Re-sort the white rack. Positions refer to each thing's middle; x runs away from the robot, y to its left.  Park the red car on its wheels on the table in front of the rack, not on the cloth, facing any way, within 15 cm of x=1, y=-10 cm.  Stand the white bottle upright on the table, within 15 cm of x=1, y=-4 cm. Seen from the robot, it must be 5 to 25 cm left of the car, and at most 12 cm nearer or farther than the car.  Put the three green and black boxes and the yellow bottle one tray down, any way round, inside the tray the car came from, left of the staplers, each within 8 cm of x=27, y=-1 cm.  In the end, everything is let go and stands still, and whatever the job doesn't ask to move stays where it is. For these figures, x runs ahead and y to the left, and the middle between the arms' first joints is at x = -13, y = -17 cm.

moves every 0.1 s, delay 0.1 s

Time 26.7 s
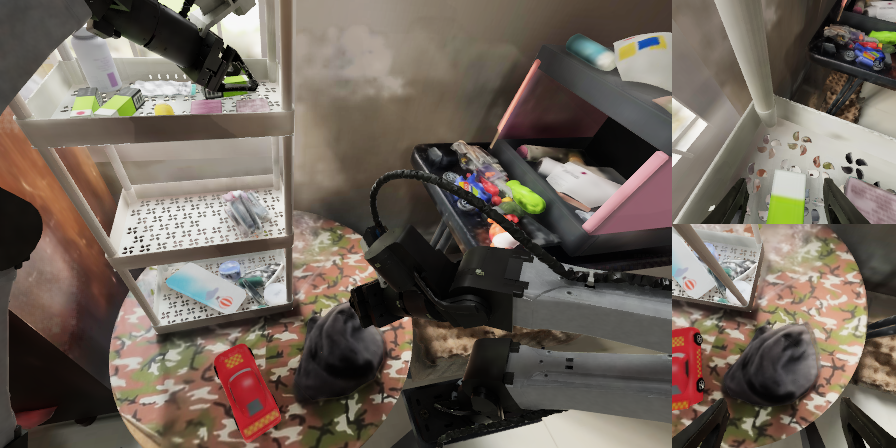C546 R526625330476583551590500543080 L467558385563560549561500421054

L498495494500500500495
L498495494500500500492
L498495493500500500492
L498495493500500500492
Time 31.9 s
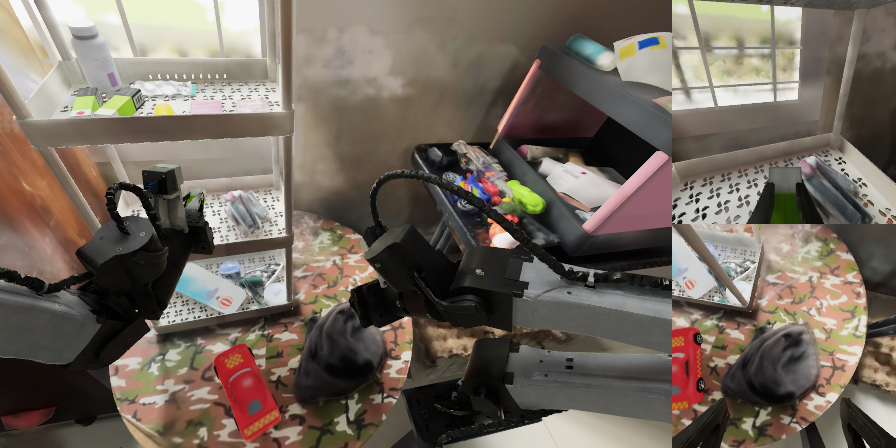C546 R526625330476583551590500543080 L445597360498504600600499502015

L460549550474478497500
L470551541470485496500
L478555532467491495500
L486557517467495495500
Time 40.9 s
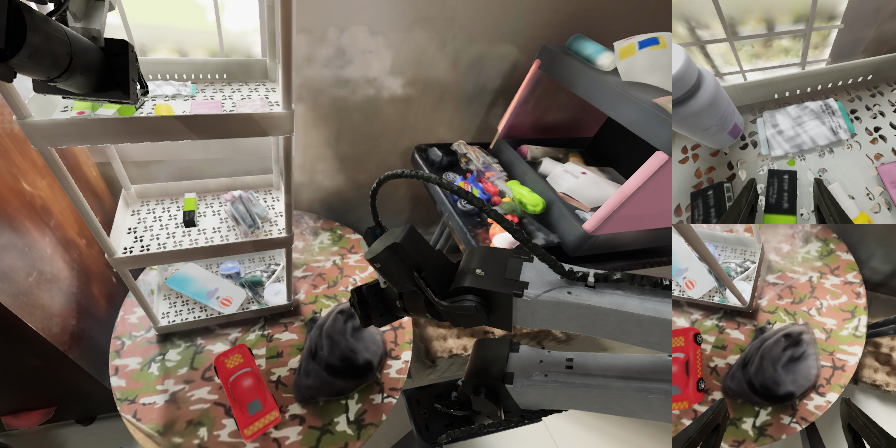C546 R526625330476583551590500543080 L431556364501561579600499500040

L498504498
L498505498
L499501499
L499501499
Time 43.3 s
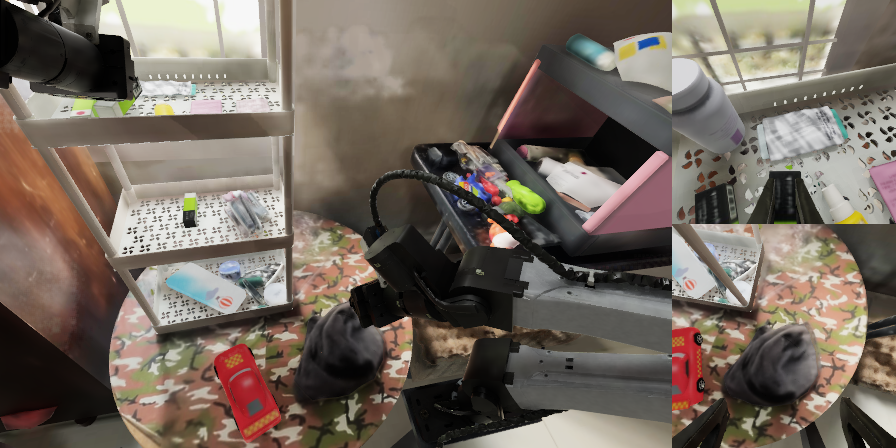C546 R526625330476583551590500543080 L431552363501552585600498499015

L499484502512499501500
L500489505507499501500
L500492505504499501500
L500494503503499501500
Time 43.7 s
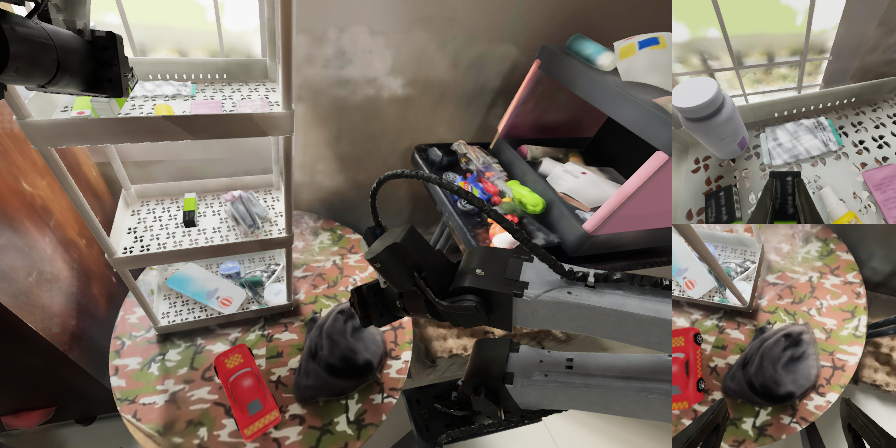C546 R526625330476583551590500543080 L431550364501547588600499499015

L500494503503499501500
L500494503503499501500
L500494503503499501500
L500494503503499501500
L500494503503499501500
L500494503503499501500
L500494503
L499495503
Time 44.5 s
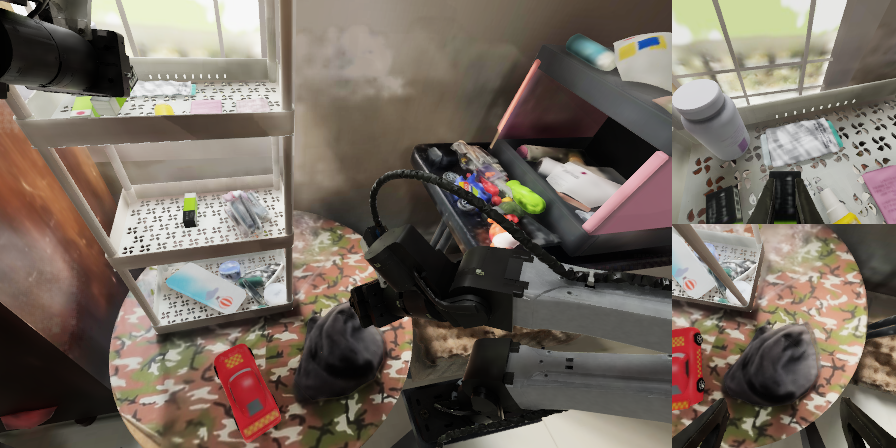C546 R526625330476583551590500543080 L431550364500546589600500500015

L499497502
L500497501
L500497501
L500498501
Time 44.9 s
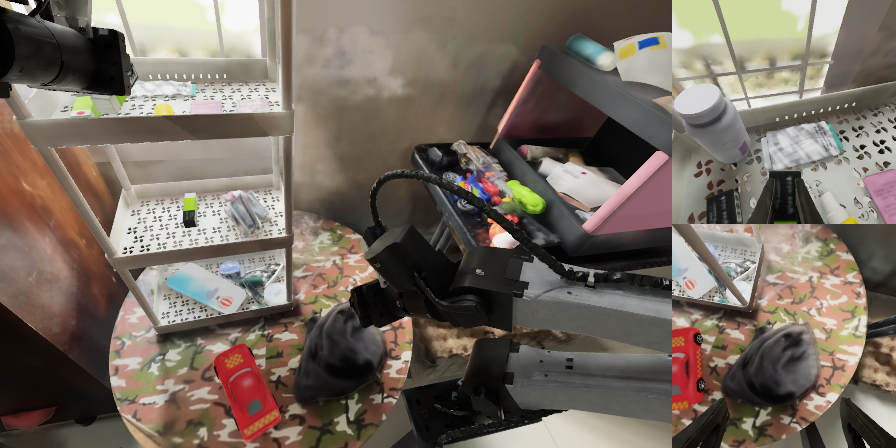C546 R526625330476583551590500543080 L431549364500545589600500500015

L500498501
L500498501
L500498500
L500498500
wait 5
L501489496507499500500
L503481492513498500500
L507470485520496501500
L508461479525494501500
L509458476528493501500
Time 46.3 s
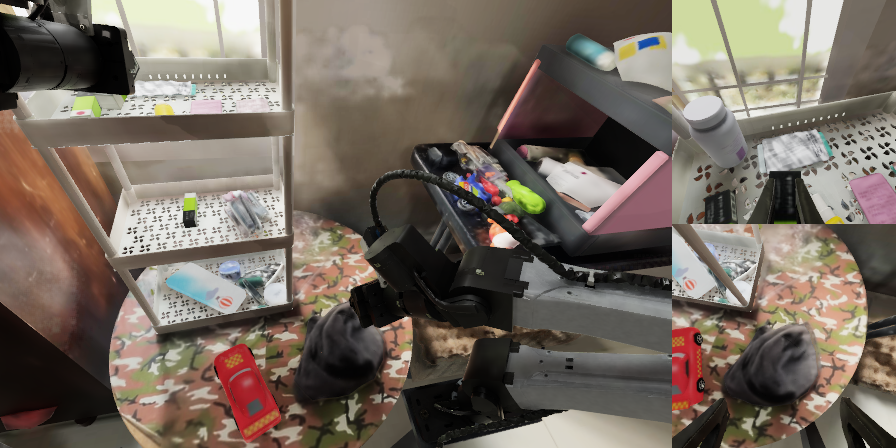C546 R526625330476583551590500543080 L435543361499531595600501501015

L507461474528492500500
L508469468527492499500
L509474463527491498500
L512489456524492497500
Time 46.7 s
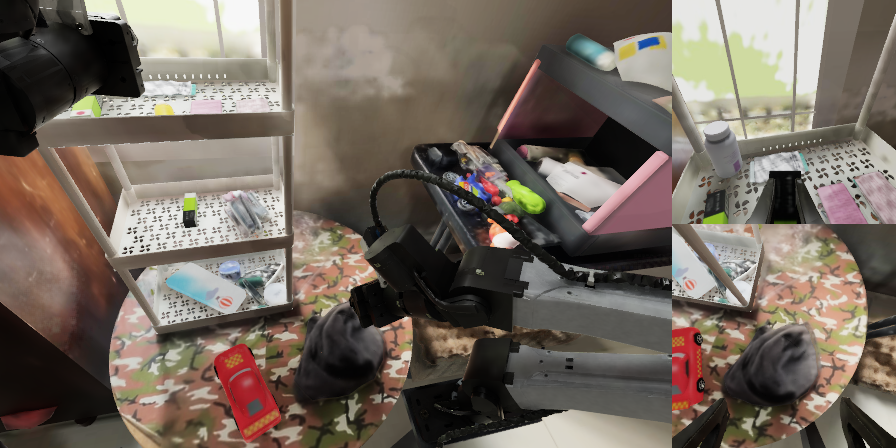C546 R526625330476583551590500543080 L442535351497505600600500503015

L512501452522492496500
L512523453516493496500
L511538456512494495500
L506551467507494496500
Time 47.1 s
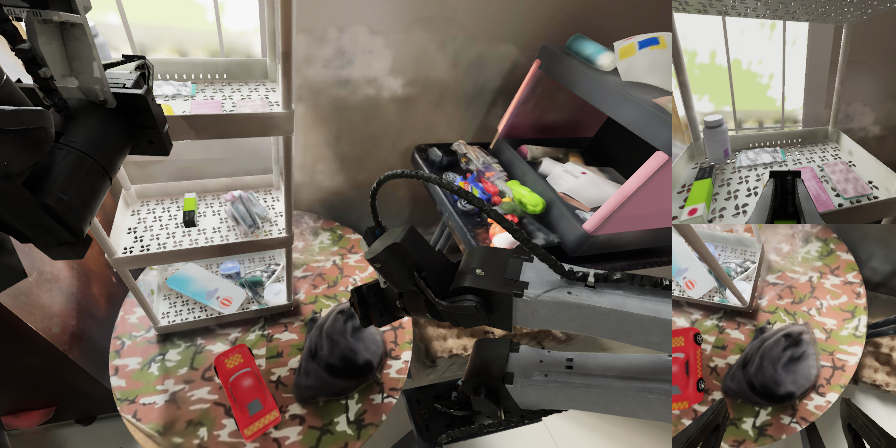C546 R526625330476583551590500543080 L451542336496487599600498503015

L501557477504493496500
L490558493502491496500
L486561503500491496500
L481564517499493498500
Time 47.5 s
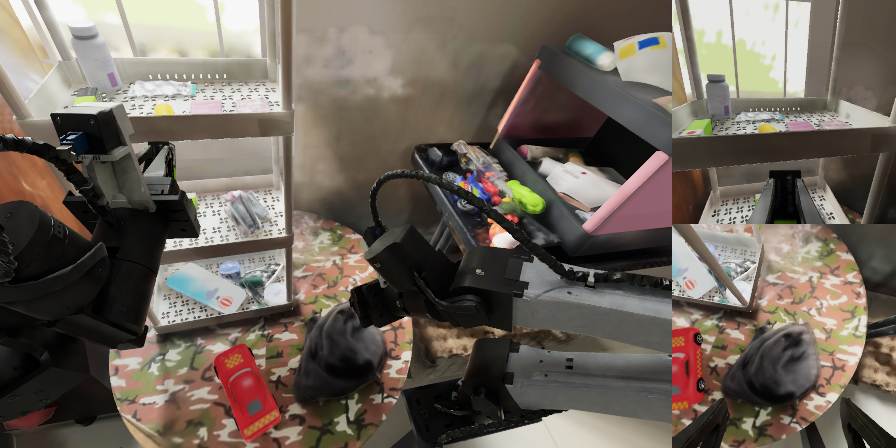C546 R526625330476583551590500543080 L452563332490487599600498510015

L478566526498494499500
L474564535496496498500
L474561539495499498500
L472547545496501495500
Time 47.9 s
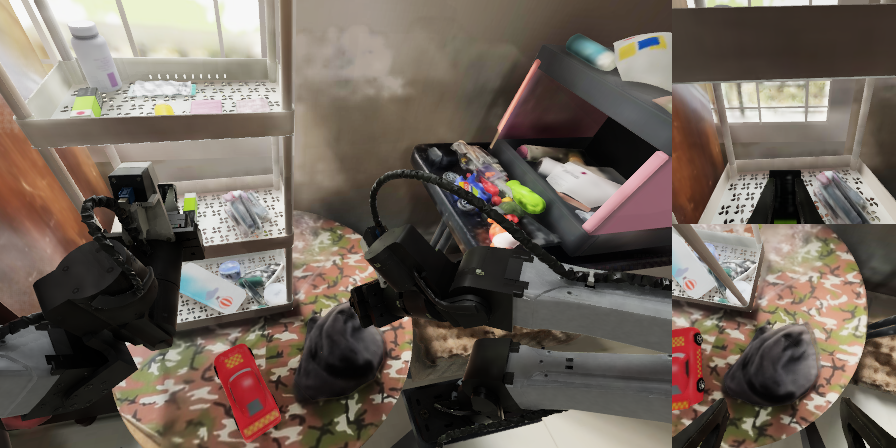C546 R526625330476583551590500543080 L442584343478493597597502523015

L473539549497502493500
L472536551493504493500
L473534554489504493500
L474535547484505493500
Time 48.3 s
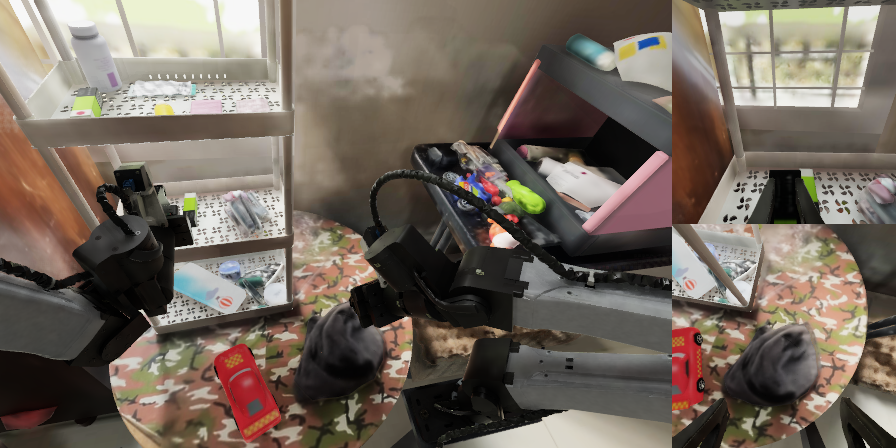C546 R526625330476583551590500543080 L429596360471500596596500529015

L477541541479506494500
L483545528476507494500
L487547520474506493500
L493542511474506492500
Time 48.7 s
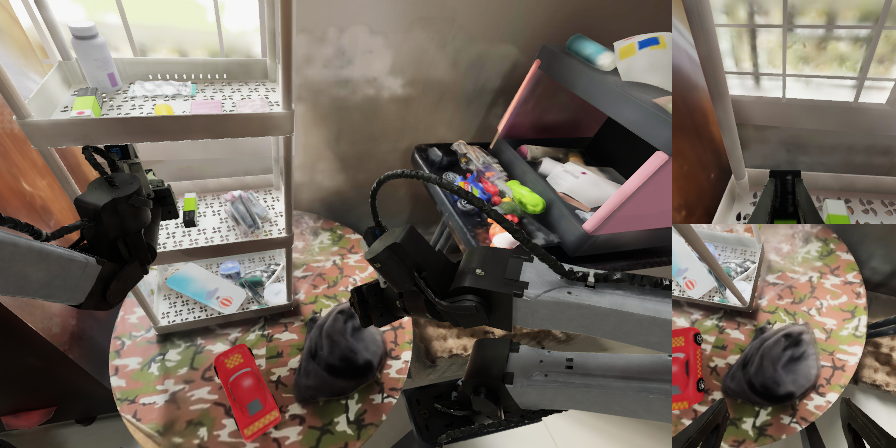C546 R526625330476583551590500543080 L420601372472515595596498529015

L495536505474505491500
L498539500473504492500
L500542496473502492500
L501535494478502493500
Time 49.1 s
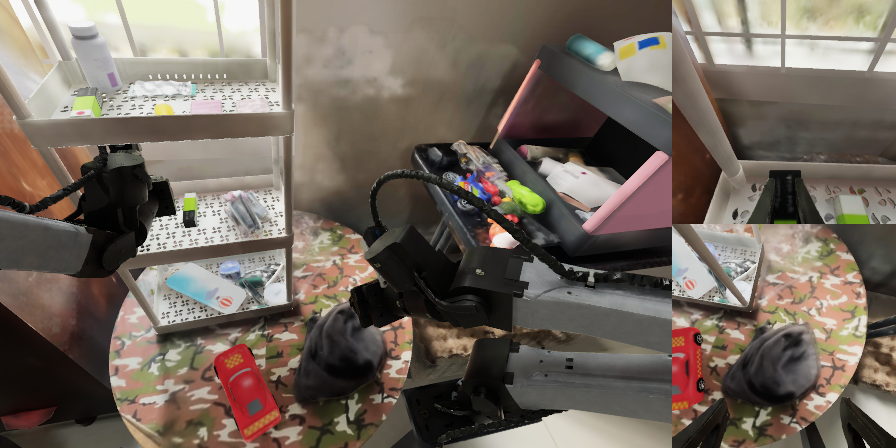C546 R526625330476583551590500543080 L419608376476536590596498526015

L499530493482501493500
L499525492486500496500
L501520492489500499500
L502516493492501500521
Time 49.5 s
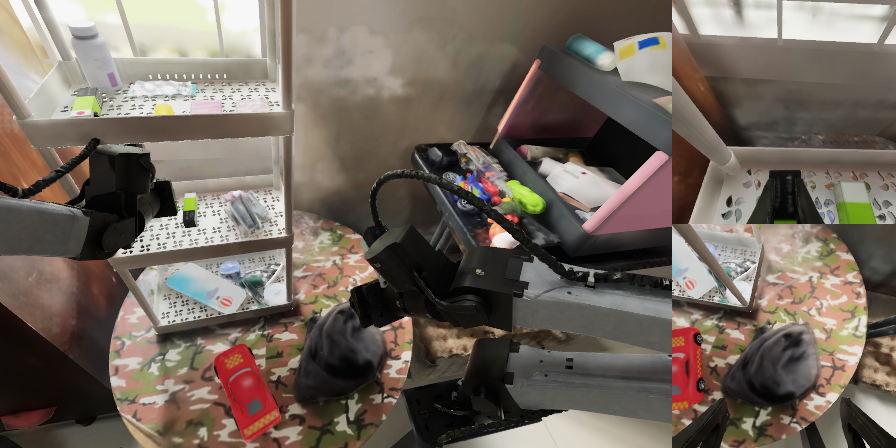C546 R526625330476583551590500543080 L419612375478547586597498526015

L500514494494500500521
L500512495495500500513
L500512495495500500500
L500512495495500500500
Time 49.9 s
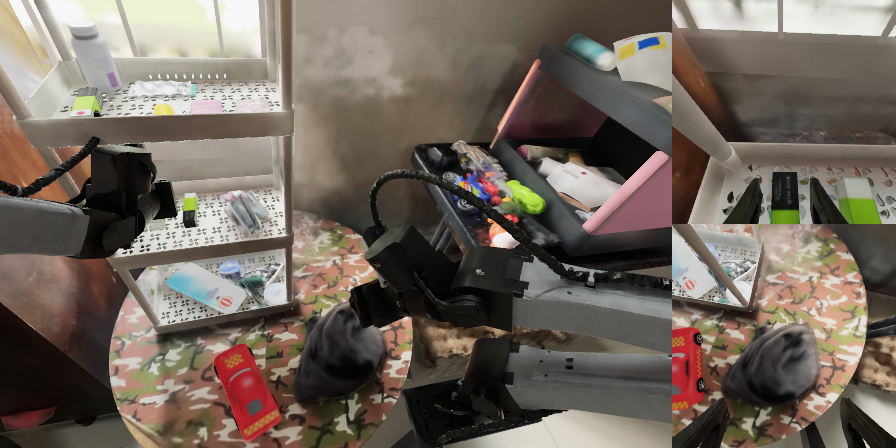C546 R526625330476583551590500543080 L419613375478548585597499526036

L500512496495500500500
L500512496495500500500
L500512496496500499500
L500511495496500499500
L500511495496500500500
L500511495496500500500
L500511495496500500500
L500511495496500500500
L500511495496500500500
L500511495496500499500
L500511495496500500500
L500511495496500500500
L500511495496500500500
L500511495496500499500
L500511495496500499500
L500511495496500500500
L500511495496500500500
L500511495496500500500
L500511495496500500500
L500511495496500500500
L500510496496500500500
L500508496497500499500
L500505497
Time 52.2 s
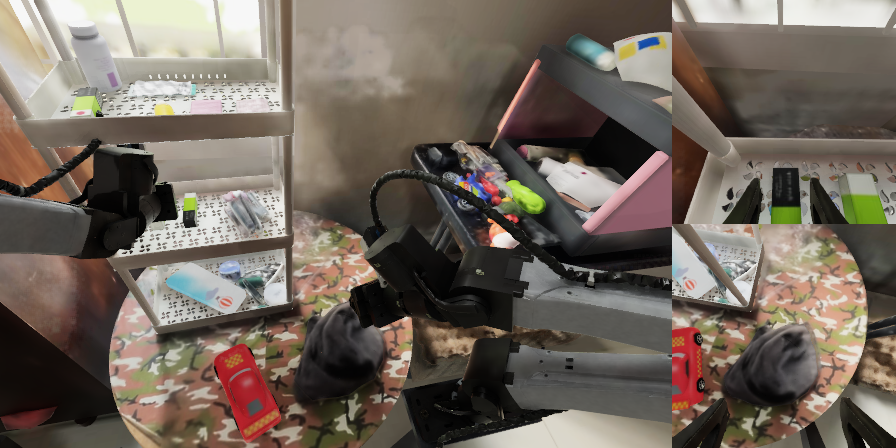C546 R526625330476583551590500543080 L419615374478550584597500526036

L500503498
L500503498
L500502499
L500502499
L499491498506500501500
L499481498512500502500
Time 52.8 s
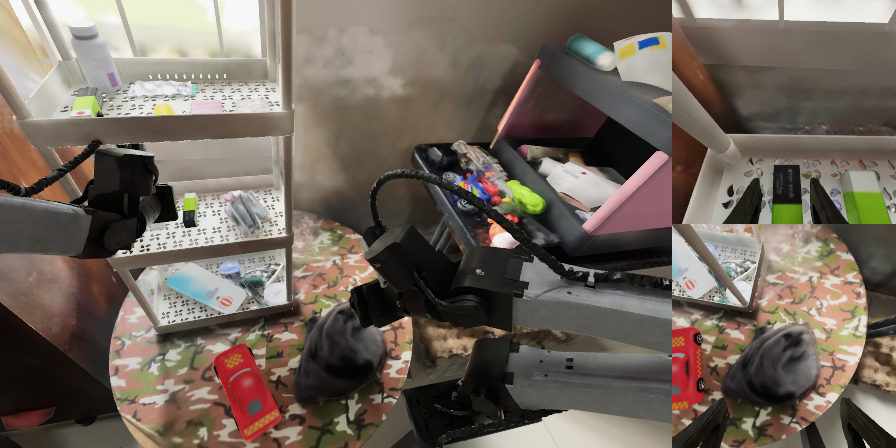C546 R526625330476583551590500543080 L419615374478550584597500526036

L499472497519500504500
L498462498524499505500
L500459498526498506500
L502460496526498506500
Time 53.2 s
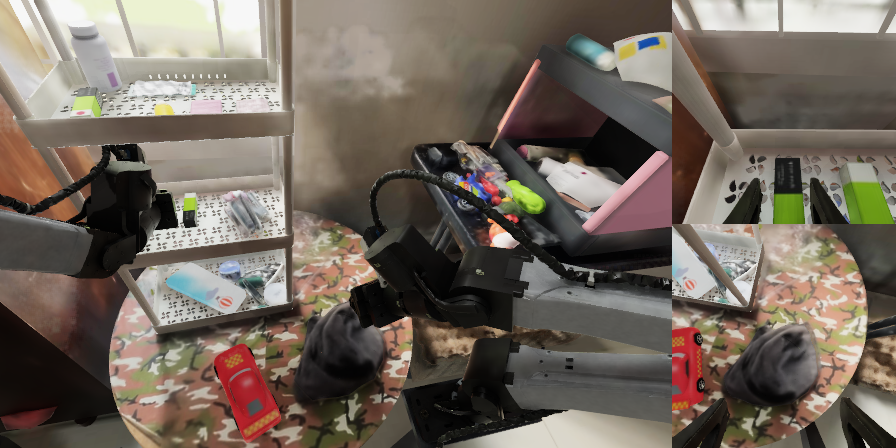C546 R526625330476583551590500543080 L420613372476538589597500525036

L507461490525497506500
L510463485524496505500
L516460473523495504500
L520459462521494503500
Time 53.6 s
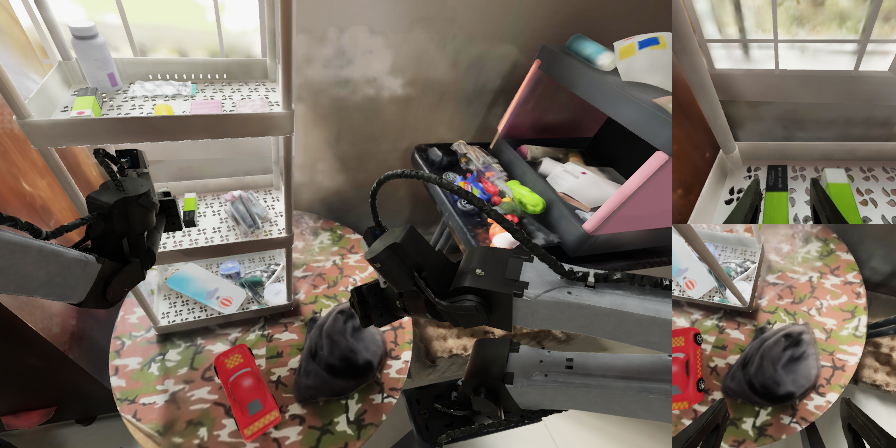C546 R526625330476583551590500543080 L425607368475519595597501525036

L524461451516494503505
L524459446512494502505
L523453448509494500505
L522451451505494499500
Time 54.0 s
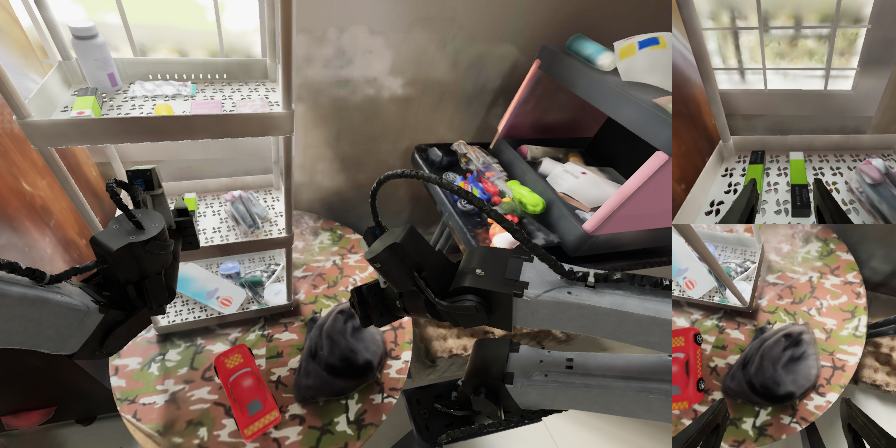C546 R526625330476583551590500543080 L438595352477506597597499523041

L516452456500494500500
L513453461496495502500
L506452469494495502505
L502454473493496503505
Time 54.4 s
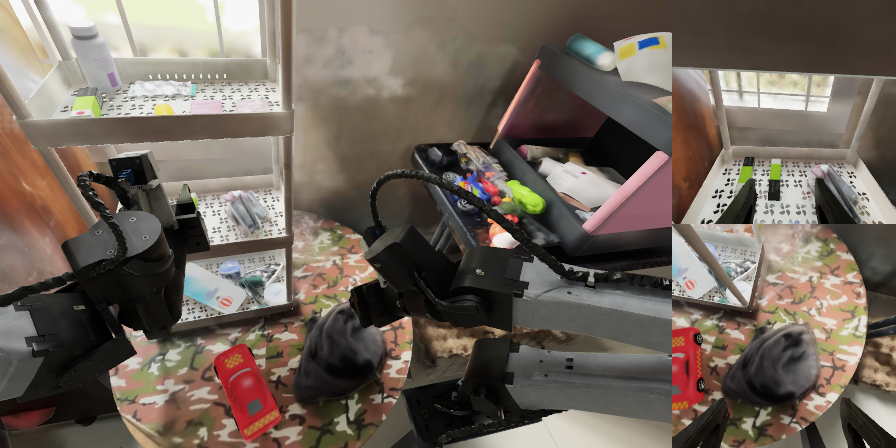C546 R526625330476583551590500543080 L447576339478503597597493523044

L496461479492496504500
L493467482491497504500
L490470487490498504500
L489470490490499503500
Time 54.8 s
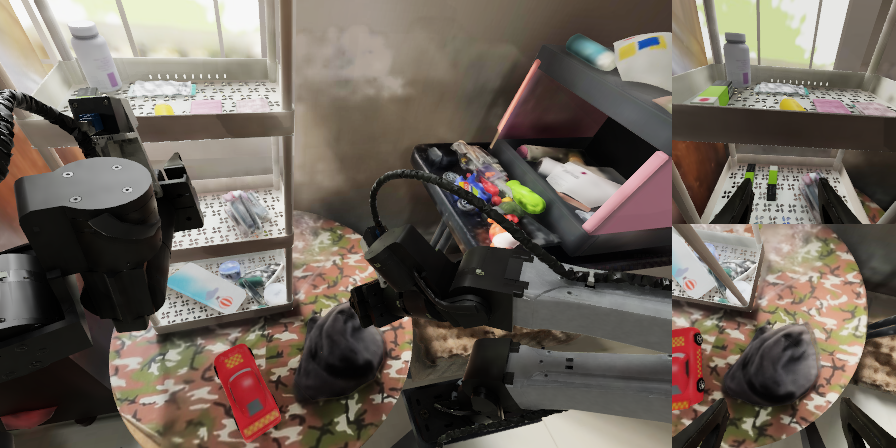C546 R526625330476583551590500543080 L448560334476508597597493524047

L485473495489498502505
L482478499488496502505
L480487505486494501500
L478495509484493502500
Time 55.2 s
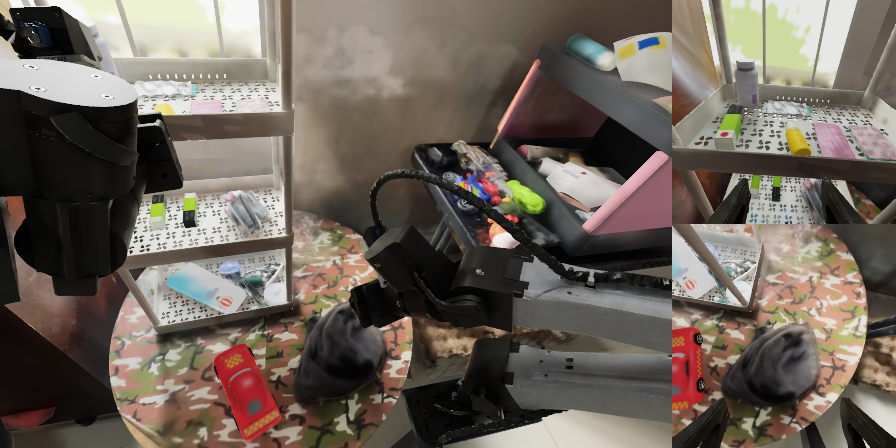C546 R526625330476583551590500543080 L445548334473515595596493528051

L475502514481490500500
L471505516479488499500
L467508521478484496500
L464513522478482494500
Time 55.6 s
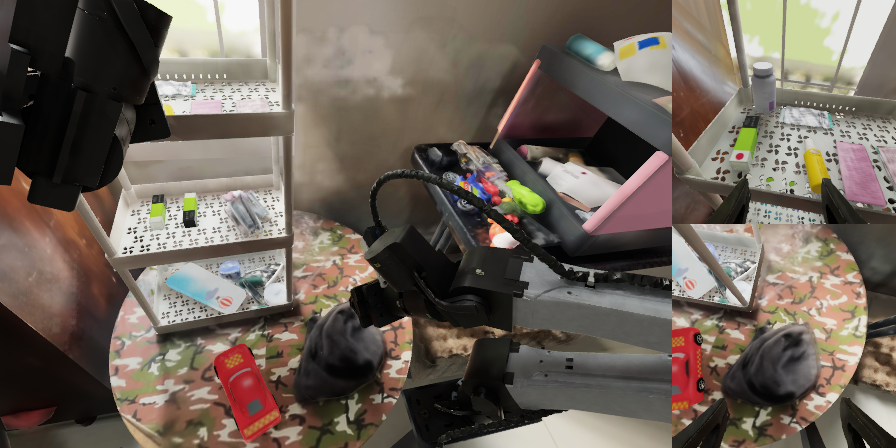C546 R526625330476583551590500543080 L438544343461530587591496542051

L465515519480482492500
L467515514482484492500
L472512505487487492500
L477509501490490493500
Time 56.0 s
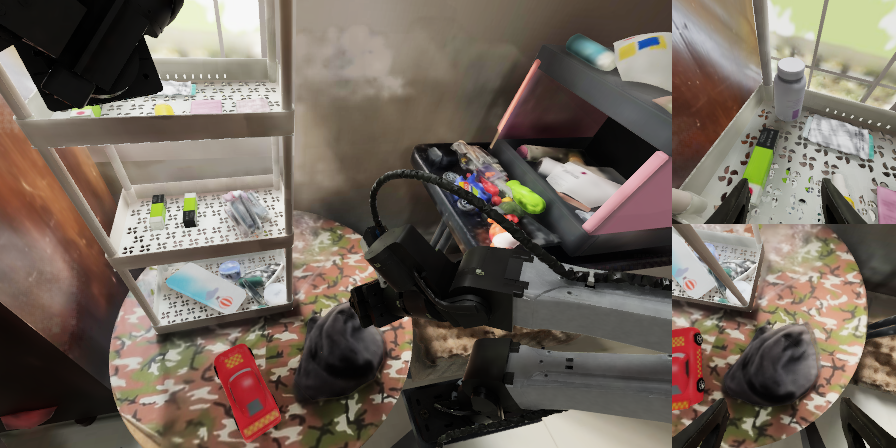C546 R526625330476583551590500543080 L429546352449546573581497559051

L486506495493495497500
L494502493495498501500
L497502493496500502500
L496500495498499502500
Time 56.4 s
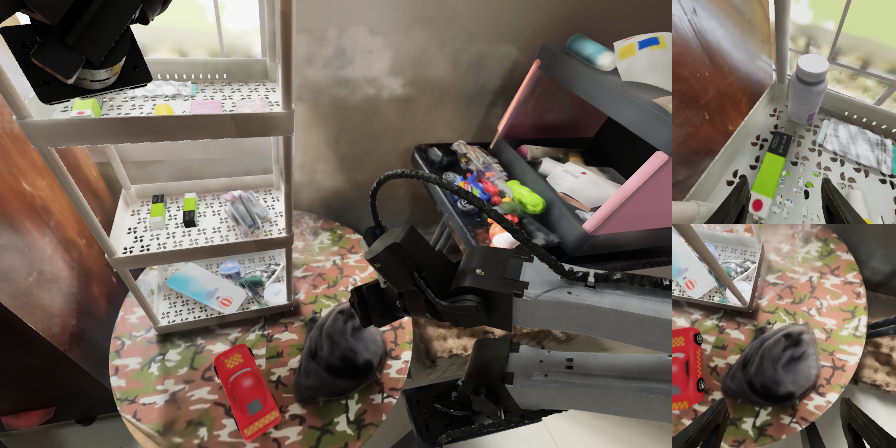C546 R526625330476583551590500543080 L426547352447550568578498562051

L497500496
L497500496
L497500496
L497500496
L497500496
L497500496
L496500496
L496500496
L496499497
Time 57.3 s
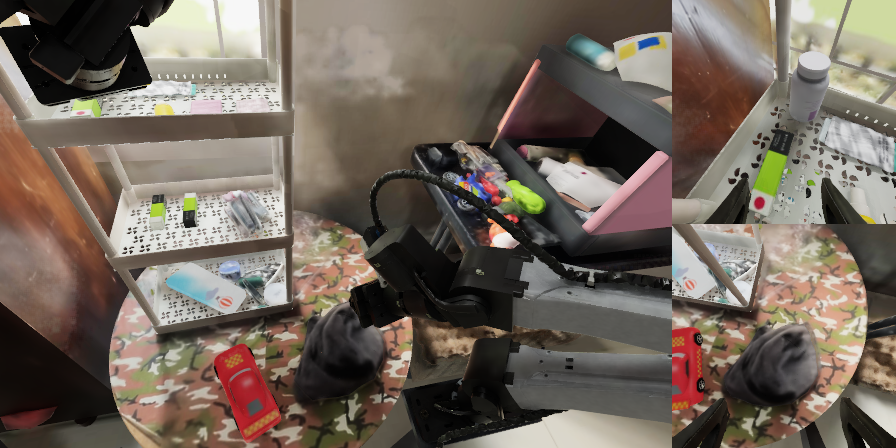C546 R526625330476583551590500543080 L426547352447550568578498562051

L497499497
L497499497
L497499497
L497499497
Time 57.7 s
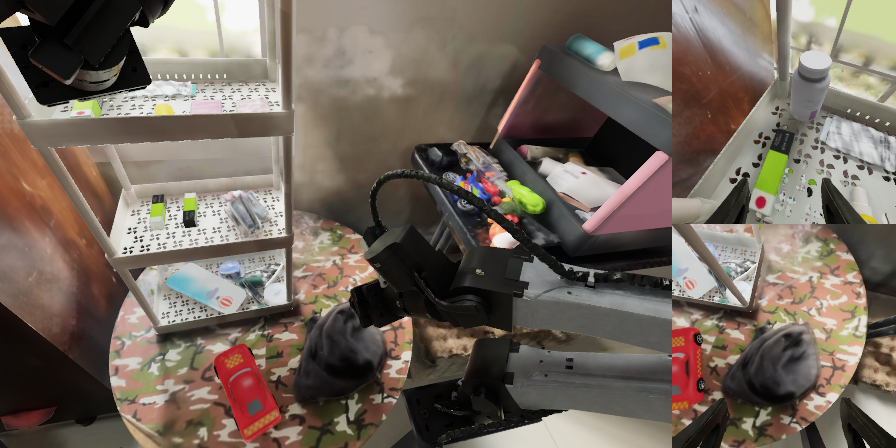C546 R526625330476583551590500543080 L426548351446551568578499562051

L497499497
L497499497
L497499498
L497499498
L497499498
L497499498
L497499498
L497499498
L497499498
L497498498
L493496502502500501507
L489494506506500501507
L485495512507500502500
L482493516509500503500
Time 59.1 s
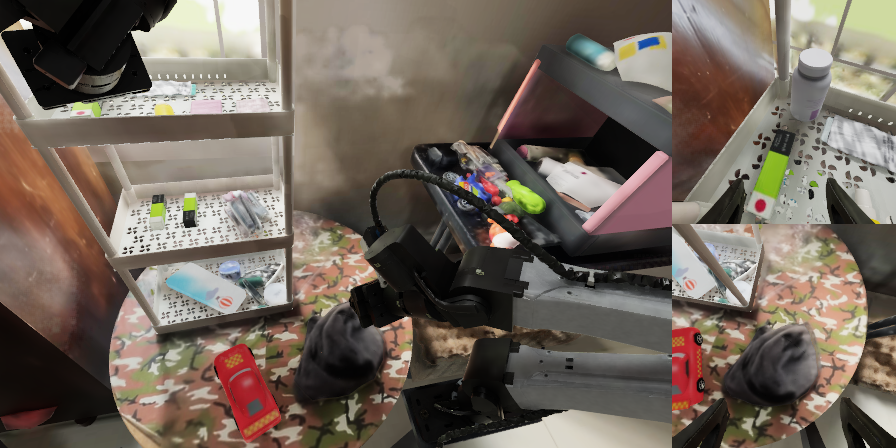C546 R526625330476583551590500543080 L425549353446549568578500562058

L482496520507501502500
L483503522504503500500
L487510521497503496500
L493517518491504491500
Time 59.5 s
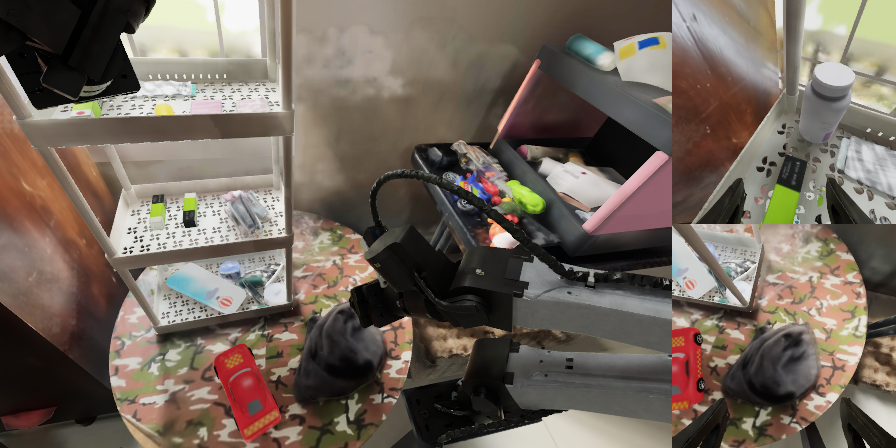C546 R526625330476583551590500543080 L418552358443547568577501564058

L500517514489504489500
L504519509487504488500
L504519503487504488500
L503516500488503488500
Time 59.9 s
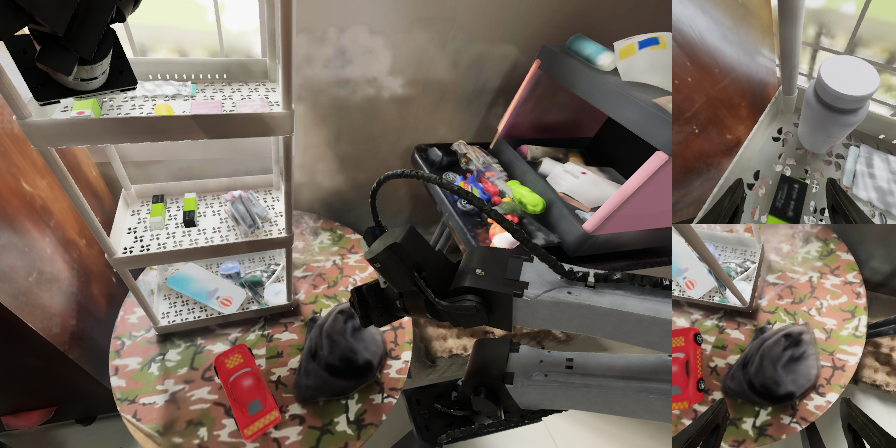C546 R526625330476583551590500543080 L417555362449558563578501562058

L502512499490502489500
L502510500491501490500
L502506498495501492500
L502502497499501494500
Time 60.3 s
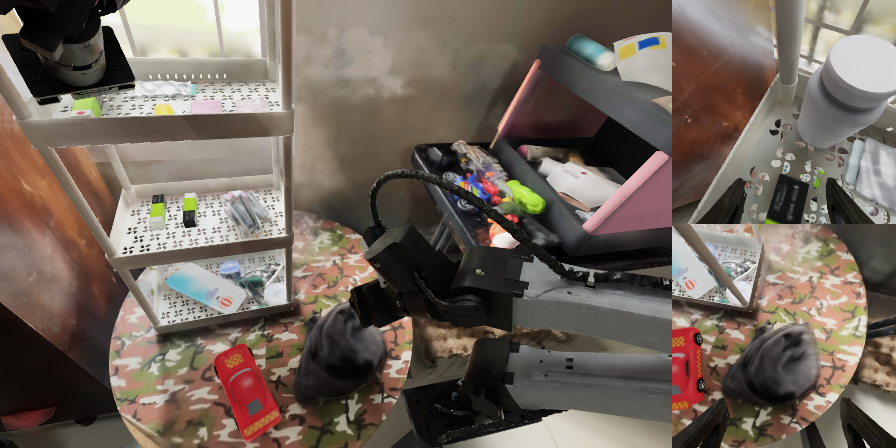C546 R526625330476583551590500543080 L417557362454567558578500562058

L501501497500501495495
L501500498501501496495
L501499498501501496492
L500498498501501497492
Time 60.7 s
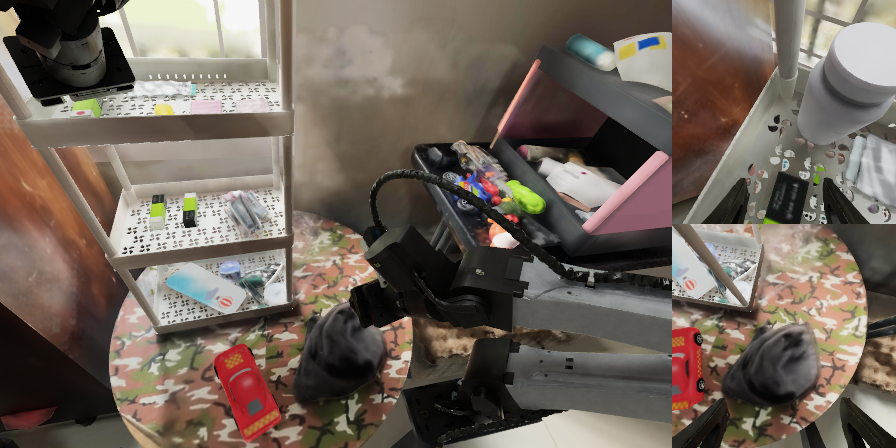C546 R526625330476583551590500543080 L417558362455568558579500562051

L500497498502500497492
L500497498502500497492
L500497498502500497492
L500497498502501497492
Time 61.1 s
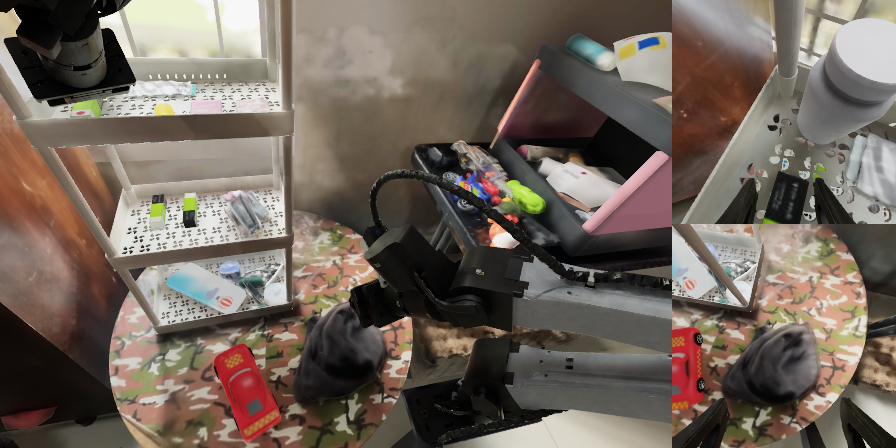C546 R526625330476583551590500543080 L417558362455568558578499562039

L500497498502501497492
L500497498502501497492
L500497500502501497492
L500497500501500498492
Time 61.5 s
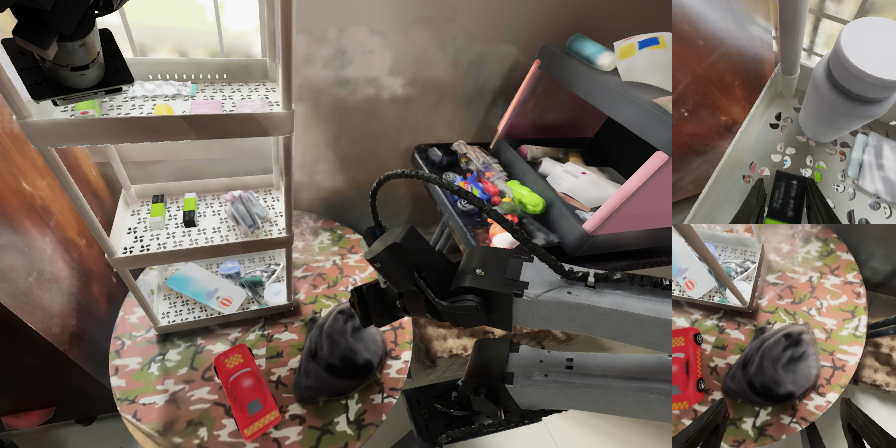C546 R526625330476583551590500543080 L417558361455568558579499562027

L500497500501500498492
L500497500501501498492
L500497500501501498492
L500497500501501498492
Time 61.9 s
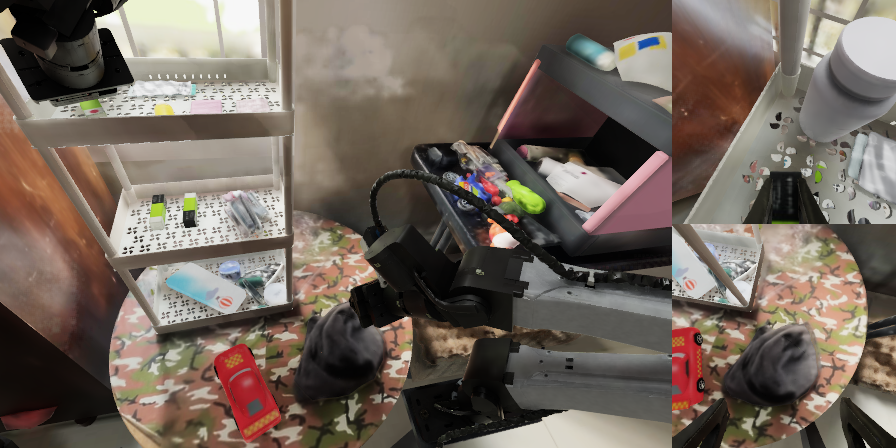C546 R526625330476583551590500543080 L417558361455568558578499562016

L500497500501501498493
L500497500501501498493
L500497500501500498495
L500498500501500499506
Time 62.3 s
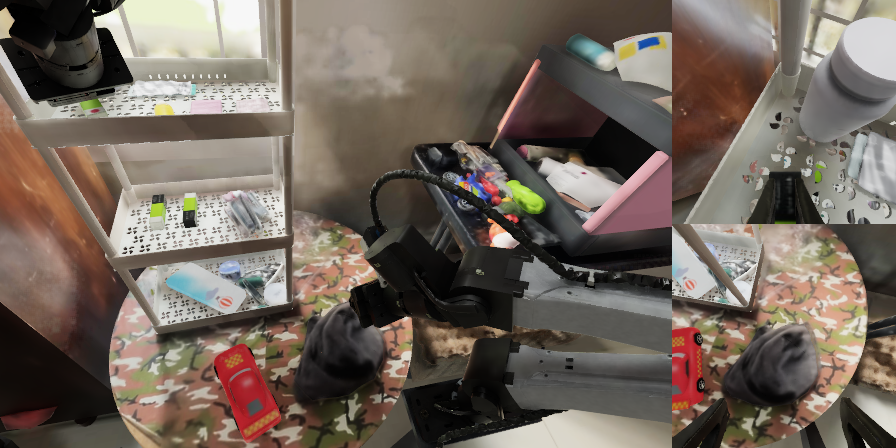C546 R526625330476583551590500543080 L417558361456569558579498562015

L500491501505500503500
L500484502510501508500
L499479502514500511500
L498474502517499514500
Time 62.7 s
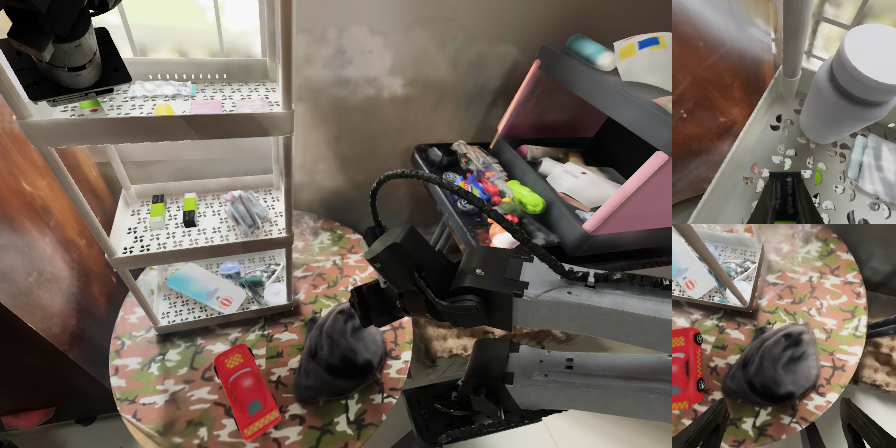C546 R526625330476583551590500543080 L417557360455565561579498561015

L499469503519498515500
L498468503520497515500
L500466500520497515500
L501465497520497514500
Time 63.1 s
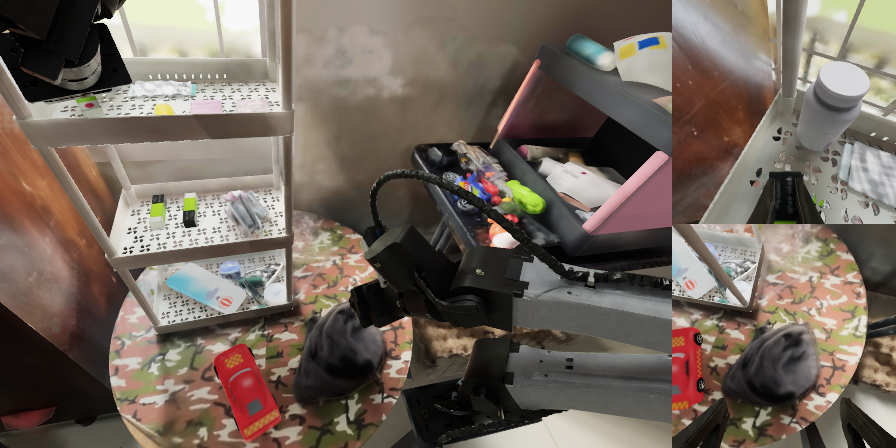C546 R526625330476583551590500543080 L417551360448549570580498560015

L503462493521496513500
L504461491522496513500
L506461486522496512500
L508462482522496511500
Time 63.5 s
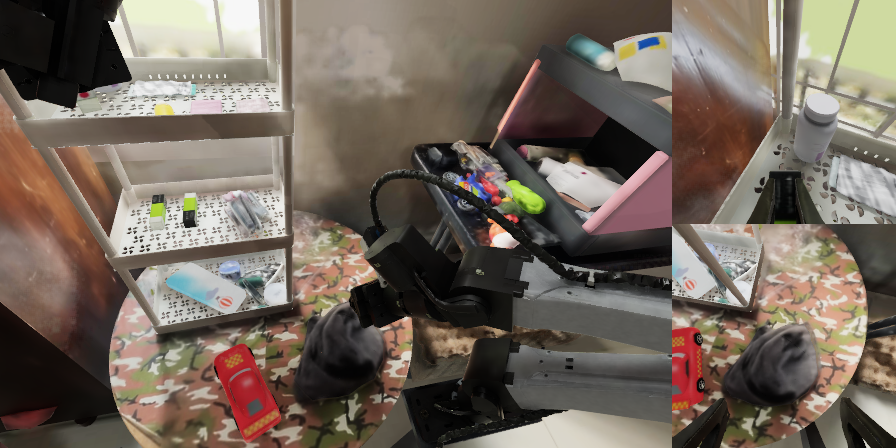C546 R526625330476583551590500543080 L419544357444529578581496559015

L509464479520496509500
L509467477519496507500
L510472474517497506500
L511476472515498505500
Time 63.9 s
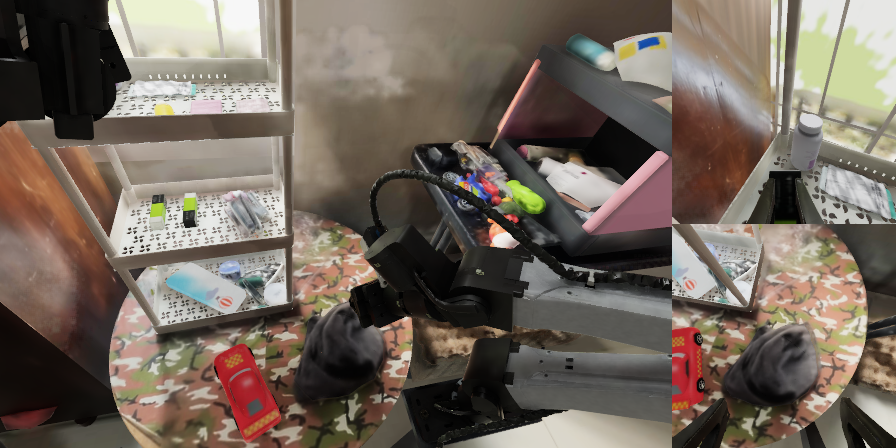C546 R526625330476583551590500543080 L423536350443511582581493558015

L513483468512499505500
L514487466511500504500
L517502463509503503500
L519513462508505502500
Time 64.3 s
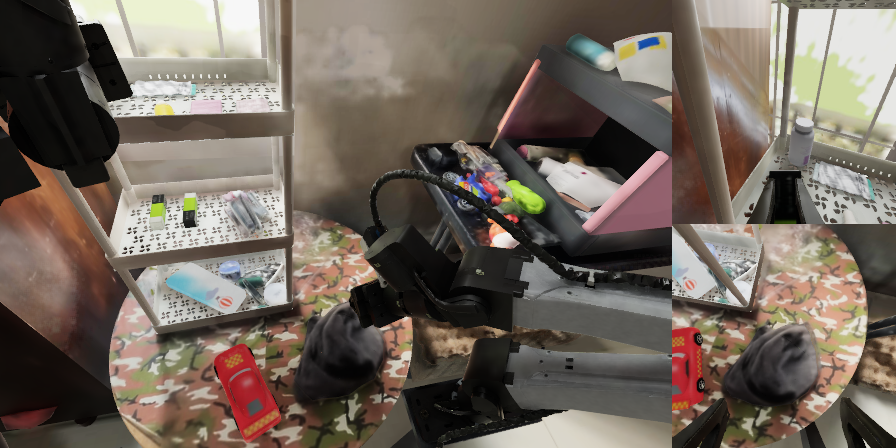C546 R526625330476583551590500543080 L429535340447499585584492553015

L520530466505507501500
L521541470504508500500
L519549481503509501500
L519554490503510502500
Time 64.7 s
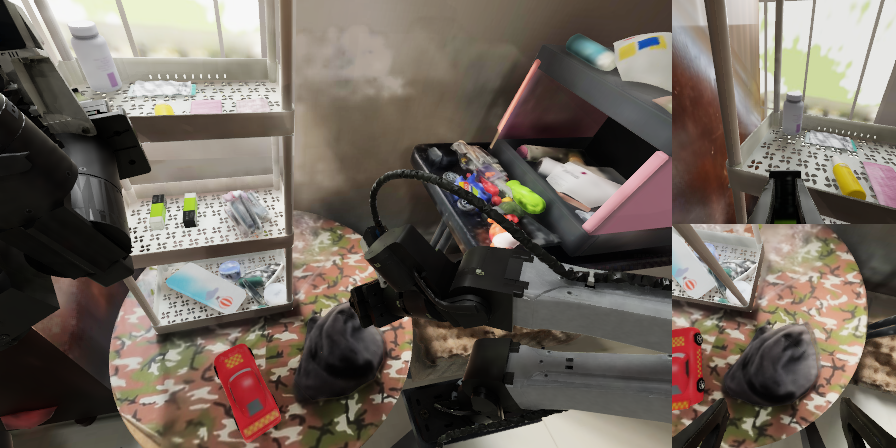C546 R526625330476583551590500543080 L436550330456495590590496544015

L511553502504509501500
L509553512506510500500
L507557525504512500500
L504561534503514499500
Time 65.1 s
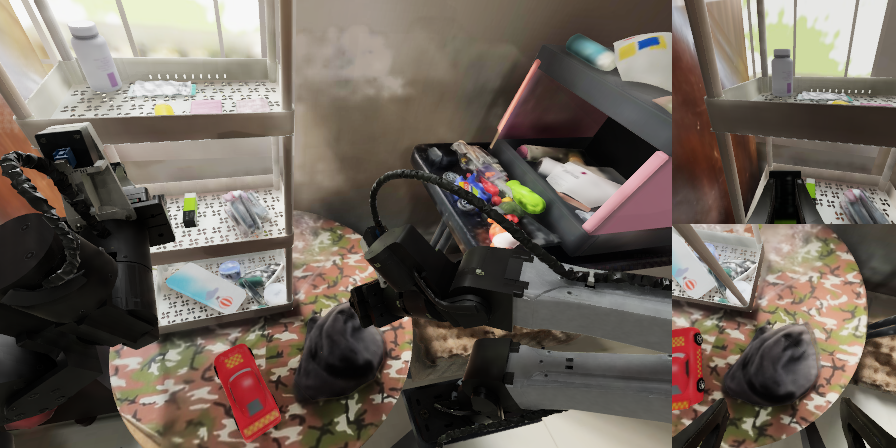C546 R526625330476583551590500543080 L437571332461494592592502539015

L501561542499515497500
L500561547495516495500
L500549550492515491500
L501541551489514489500
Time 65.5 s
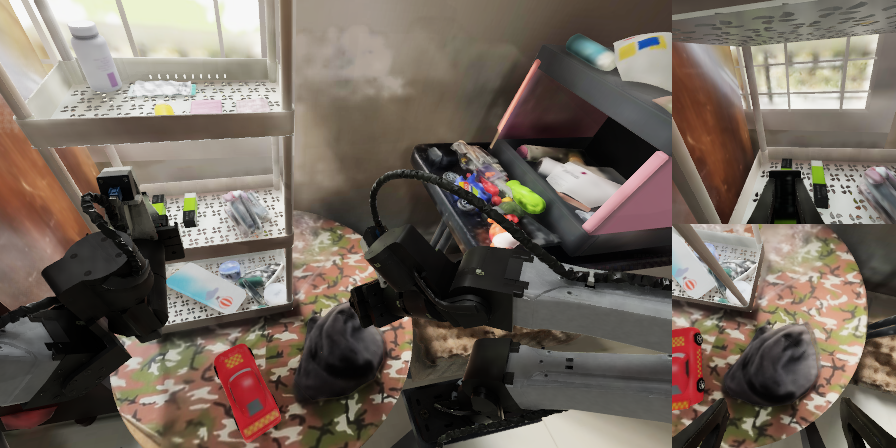C546 R526625330476583551590500543080 L431592346467501594594507533015

L504534545486512488500
L506534540483511488500
L507539529479510489500
L505544522476508491500
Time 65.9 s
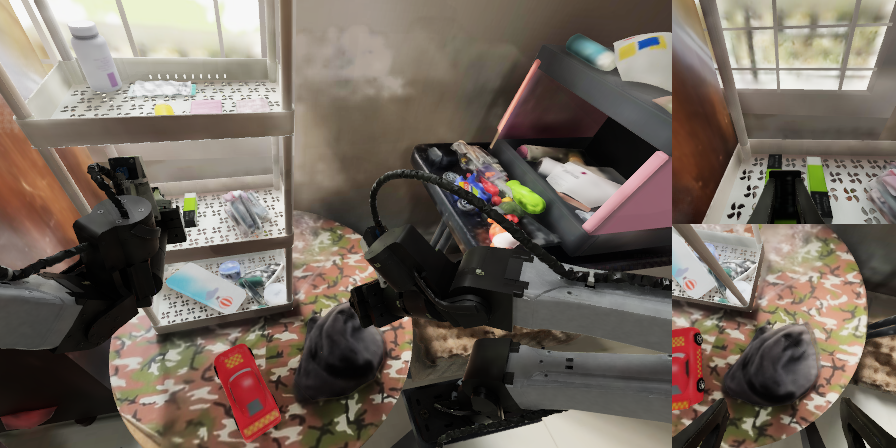C546 R526625330476583551590500543080 L429600359474518595596501527015

L506543514475506491500
L506540508475505492500
L506535504477503492500
L505531501478502493500
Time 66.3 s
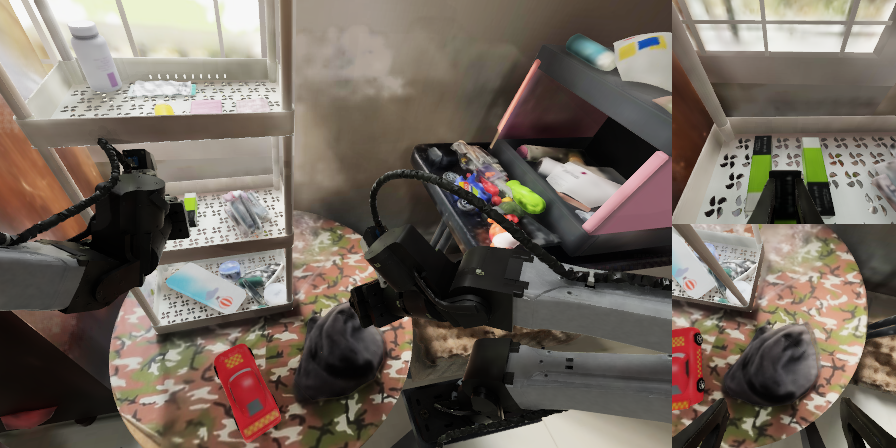C546 R526625330476583551590500543080 L429609363480540589597499522015

L504526501482501494500
L502521500486500494500
L503515499491501497500
L505510499495501500500
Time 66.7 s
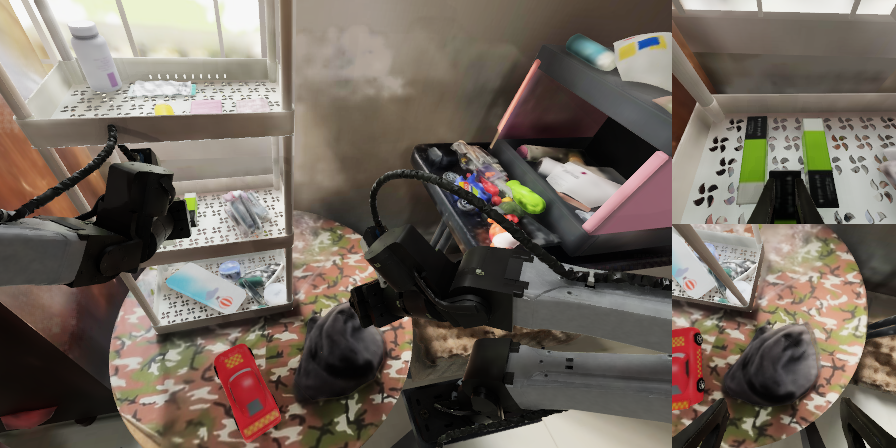C546 R526625330476583551590500543080 L429614362482554582597498522015

L506505501498501501521
L505502503499501501521
L504501503500500501513
L504501504
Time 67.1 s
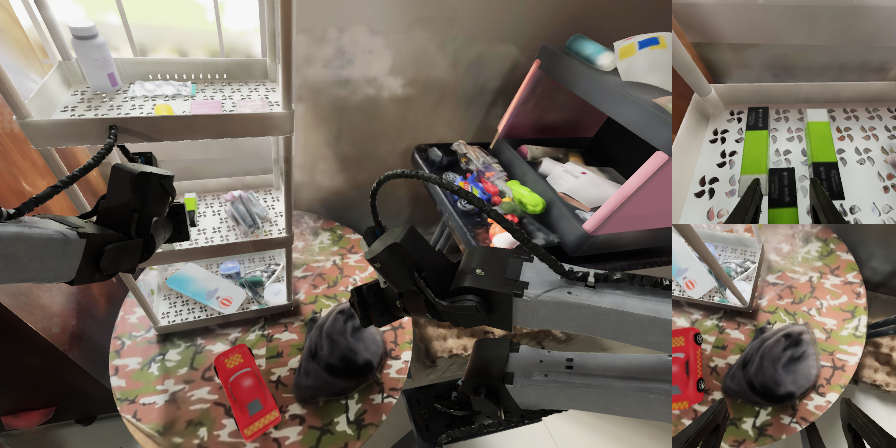C546 R526625330476583551590500543080 L429615362482555581597499522035

L504501504
L504501504
L504501504
L504501504
L503500503
